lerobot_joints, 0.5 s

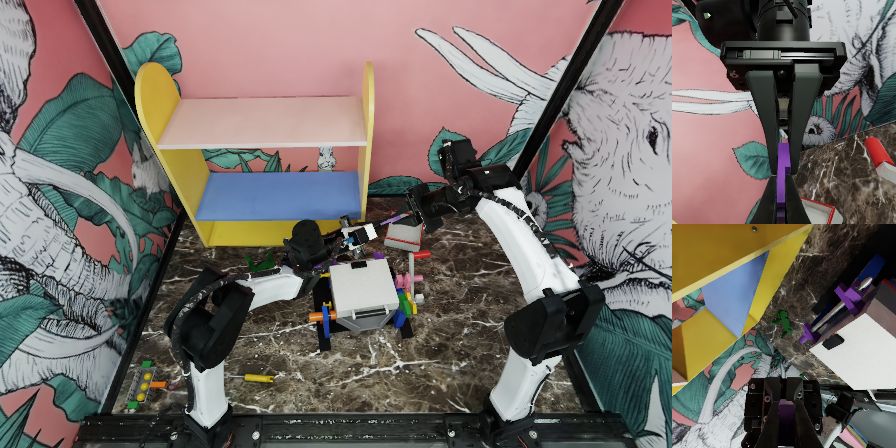R joints 14 105 114 -69 -37 76, 389 -103 293, 23 67 -70, -71 -38 -60, 8. L joints -34 109 63 58 35 31, 380 -70 286, 34 -92 19, -71 -38 -59, 5. Camera -112 36 878, 64 0 -77, -1 -100 0
{"right_j1.pos": 14.0, "right_j2.pos": 104.8, "right_j3.pos": 114.4, "right_j4.pos": -69.0, "right_j5.pos": -37.2, "right_j6.pos": 76.2, "right_grip.pos": 9, "left_j1.pos": -34.2, "left_j2.pos": 108.6, "left_j3.pos": 63.0, "left_j4.pos": 58.4, "left_j5.pos": 34.7, "left_j6.pos": 31.0, "left_grip.pos": 5}

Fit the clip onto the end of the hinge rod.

{"right_j1.pos": 14.0, "right_j2.pos": 104.8, "right_j3.pos": 114.4, "right_j4.pos": -68.6, "right_j5.pos": -37.3, "right_j6.pos": 75.4, "right_grip.pos": 0, "left_j1.pos": -34.1, "left_j2.pos": 108.5, "left_j3.pos": 63.0, "left_j4.pos": 58.3, "left_j5.pos": 35.0, "left_j6.pos": 31.0, "left_grip.pos": 21}
